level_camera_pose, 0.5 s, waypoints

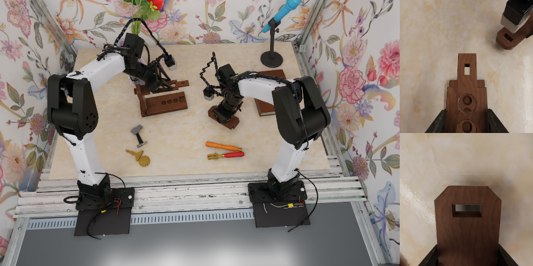R 85 784 501, -17 98 12, 61 1 79, 56. L -133 694 593, 67 73 15, 20 2 -98, 46. Camera 829, -1 88 47, 100 1 0
R521696375483598512561501579056 L467674398567573515520502402046

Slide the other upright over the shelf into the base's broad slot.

R521694371474597503514501599015 L467674398567573515520502402036
